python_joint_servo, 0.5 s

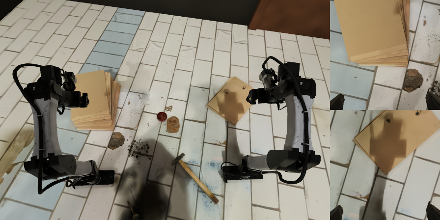R joints -11 77 97 -86 -7 -12, 268 -414 304, 43 4 -90, 4 -100 -3, 92. L joints 10 78 96 -84 5 10, 277 414 297, 42 -1 -91, -2 -100 1, 92. Camera -185 41 991, 51 -3 -86, -4 -100 1
right.servo_j([-0.200, 1.345, 1.685, -1.493, -0.116, -0.207])
right.gripper.move(0.092)
left.servo_j([0.170, 1.363, 1.671, -1.463, 0.093, 0.175])
left.gripper.move(0.092)

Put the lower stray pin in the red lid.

right.servo_j([0.477, 1.007, 1.390, -1.521, 0.108, 0.345])
right.gripper.move(0.052)
left.servo_j([-0.246, 1.282, 1.316, -1.355, -0.011, -0.069])
left.gripper.move(0.088)
